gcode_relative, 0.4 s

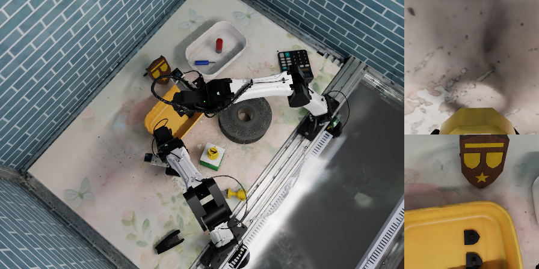R 423 -2 198, 65 -11 -75, -15 -99 2, 93. L 302 188 32, -4 1 -100, 49 -87 -2, 49. Camera 72 344 1417, 17 -21 -96, -79 -62 0

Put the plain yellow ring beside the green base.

T1 G91 G1 X-53.3 Y17.9 Z15.6 A0.9 B1.6 C2.8 S93.6
T2 G91 G1 X-2.6 Y0.6 Z-11.3 A0.1 B0.2 C-0.3 S7.1
